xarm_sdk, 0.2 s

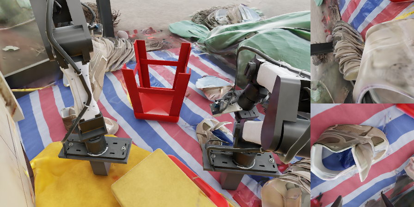R 155 -225 199, 30 13 -95, 91 28 32, 46. L 361 355 369, 68 -16 -71, -72 -4 -69, 11. Camera -415 0 734, 75 7 -66, 10 -100 0
right.set_servo_cartesian([154.9, -224.8, 199.3, 161.2, -2.3, 107.7])
right.set_gripper_position(428)
left.set_servo_cartesian([360.5, 355.0, 369.2, -136.0, -8.3, -95.0])
left.set_gripper_position(100)

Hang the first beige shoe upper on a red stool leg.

right.set_servo_cartesian([154.8, -224.8, 199.2, 161.3, -2.3, 107.7])
right.set_gripper_position(417)
left.set_servo_cartesian([318.7, 327.0, 392.4, -126.6, -14.9, -100.3])
left.set_gripper_position(0)
